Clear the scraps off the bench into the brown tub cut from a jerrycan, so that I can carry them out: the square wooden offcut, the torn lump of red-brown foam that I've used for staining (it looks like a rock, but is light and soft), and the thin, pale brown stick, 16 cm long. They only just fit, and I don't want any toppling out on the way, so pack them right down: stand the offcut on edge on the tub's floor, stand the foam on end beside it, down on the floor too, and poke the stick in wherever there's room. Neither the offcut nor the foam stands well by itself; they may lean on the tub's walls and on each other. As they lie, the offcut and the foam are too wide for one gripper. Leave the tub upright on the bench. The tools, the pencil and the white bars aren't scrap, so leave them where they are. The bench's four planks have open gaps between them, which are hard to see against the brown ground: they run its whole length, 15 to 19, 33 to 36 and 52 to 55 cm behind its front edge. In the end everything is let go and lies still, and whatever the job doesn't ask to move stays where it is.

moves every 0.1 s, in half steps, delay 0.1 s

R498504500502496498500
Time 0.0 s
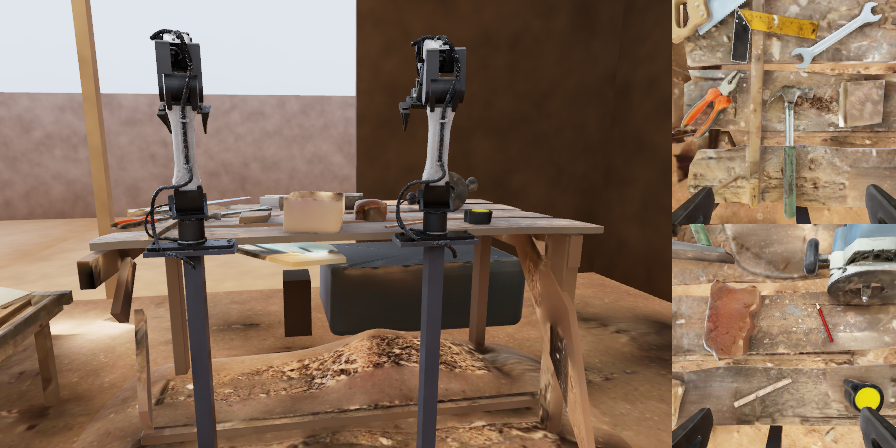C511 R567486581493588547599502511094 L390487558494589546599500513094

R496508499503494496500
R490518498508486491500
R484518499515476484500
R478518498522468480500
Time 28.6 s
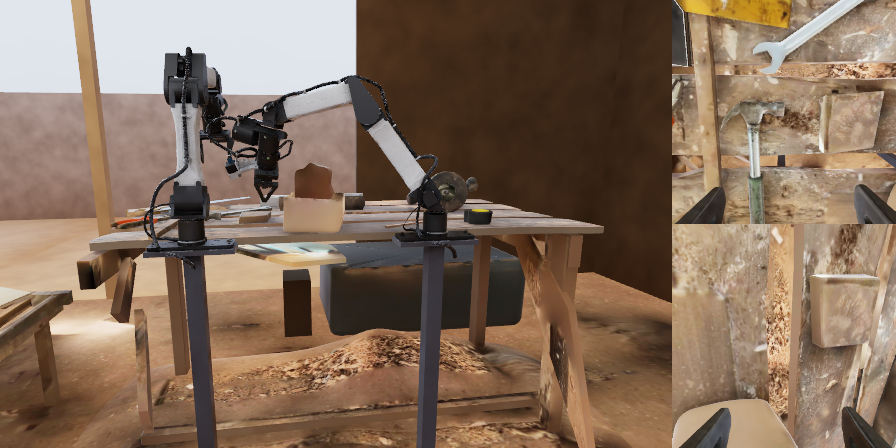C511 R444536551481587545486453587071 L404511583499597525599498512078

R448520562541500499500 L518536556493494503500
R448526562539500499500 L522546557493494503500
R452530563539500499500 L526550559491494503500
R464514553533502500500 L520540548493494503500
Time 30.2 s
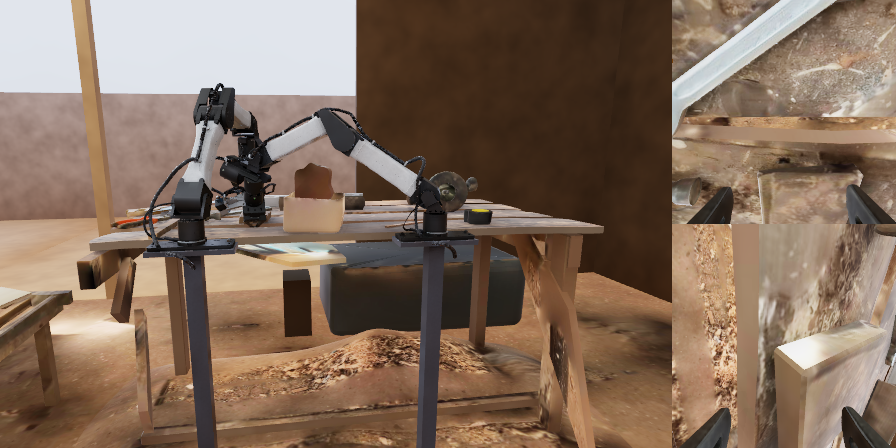C511 R432557571482576562481435574071 L425545604501600509599498514070

R495498503506502499500 L518572513495496503500
R495500503506502499500 L505562507497496504500
R495500503506502499500 L498556502497496504500
R497498504506502499500 L497550493495496503500
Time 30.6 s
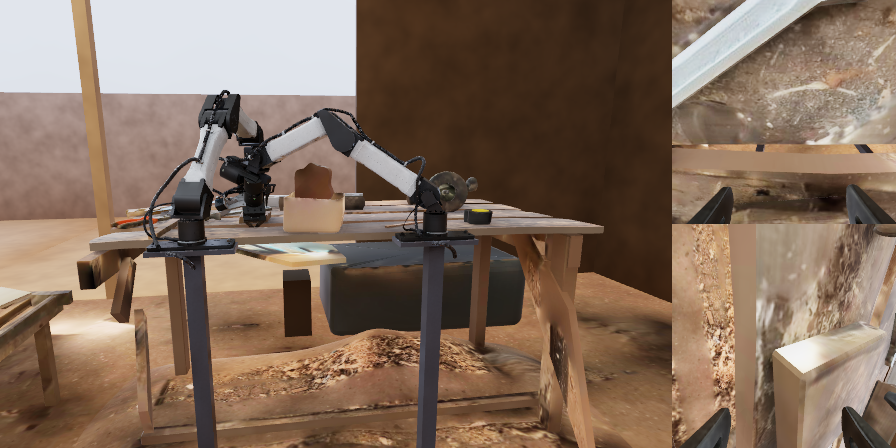C511 R431557571482576563481435573071 L428551606501599510599497515070

R499498504 L497542493493496503500
R501498504 L499536484493496505500
R502498502 L499532473491496504500
R502496502 L501528462491496504500
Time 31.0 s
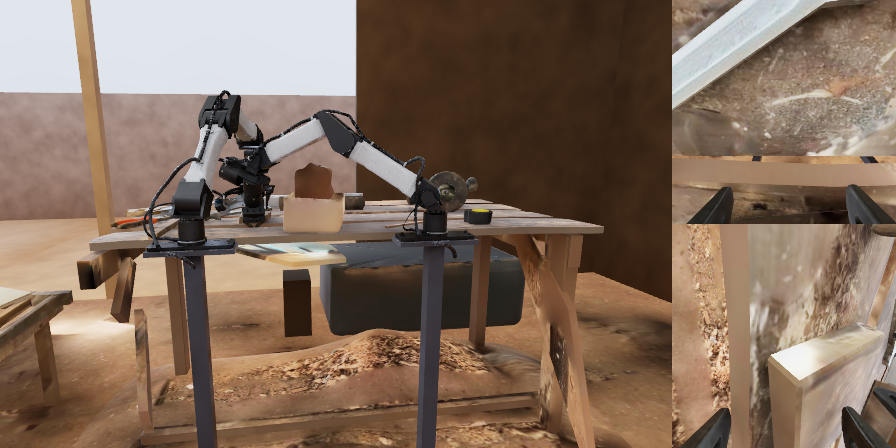C511 R431558572482575564482433572071 L428554606501599510599497516070

L501516460493496505500
L503500472
L502486476
L501484474
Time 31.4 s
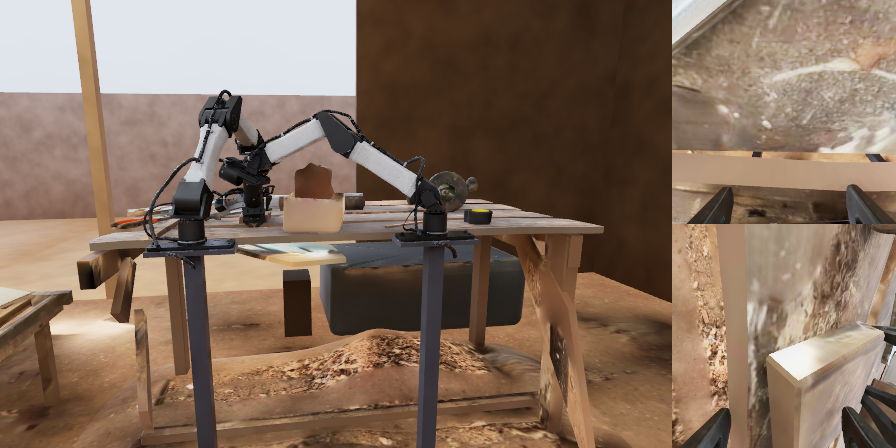C511 R431558572483574565482433572071 L429558602500600507599499516070

L501484470
L503482472
L503482474502496502500
L503482470
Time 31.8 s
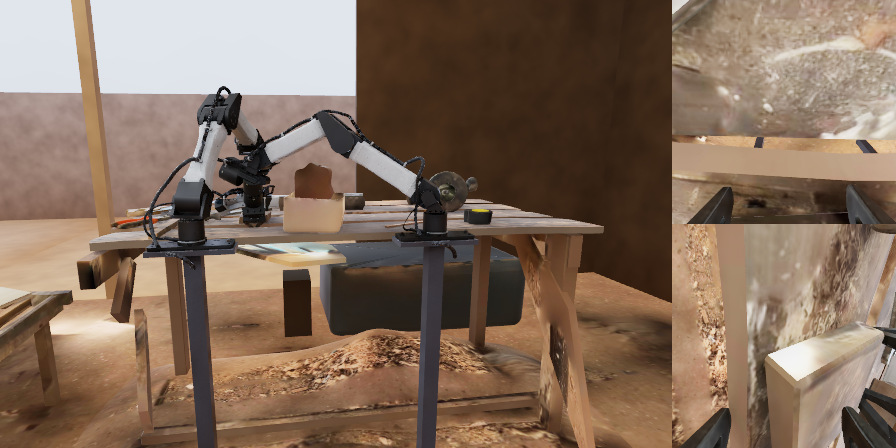C511 R431558572483574565482433572071 L429558599500600509598498517070

L504482468
L503484472
L500486476
L500488480
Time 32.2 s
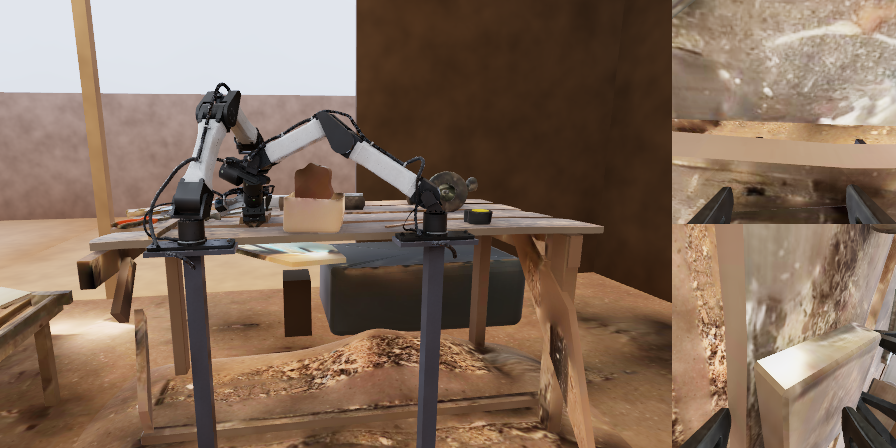C511 R431557572483574565482433572071 L429557598500600510598498518070

L500488480
L500488480
L500488480
L499490482
L499492484
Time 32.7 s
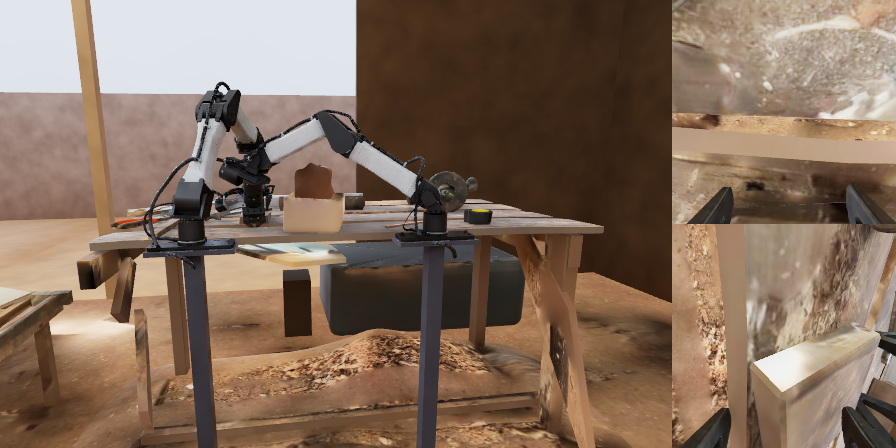C511 R432557572483574565482433572071 L430556597500599510598498518070

L496496487
L496500489
L496502491
L495502493
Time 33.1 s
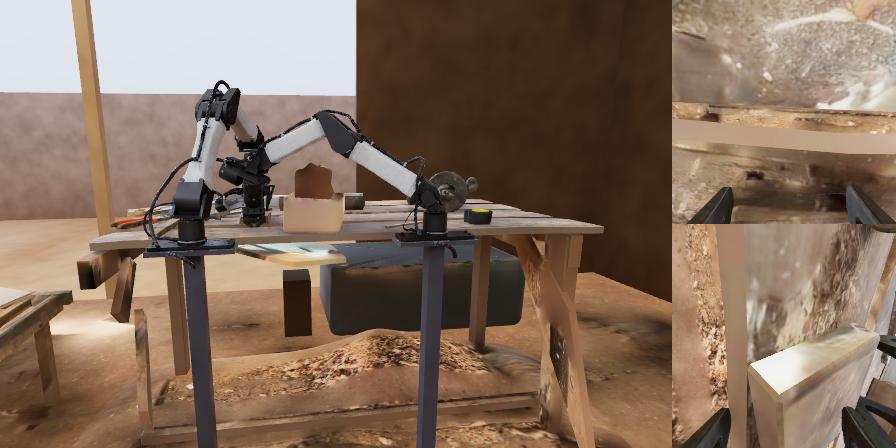C511 R432557572483574565482433572071 L430555597500600510598498519070

L495502493
L497502493
L497502495
L497502495
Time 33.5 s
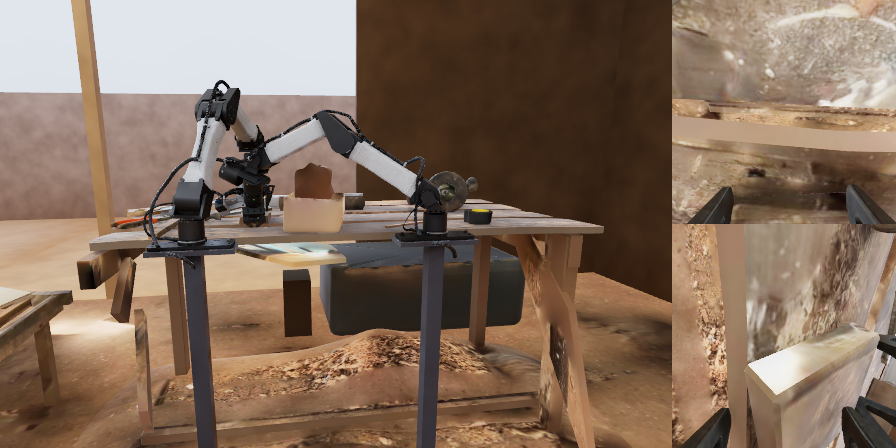C511 R432557572483574565482433572071 L430555596499600509598499519070

L498502498
L498502498
L498502498
L498502498
L498502498
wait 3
L501502494
L502502490
L504502476
L507500463
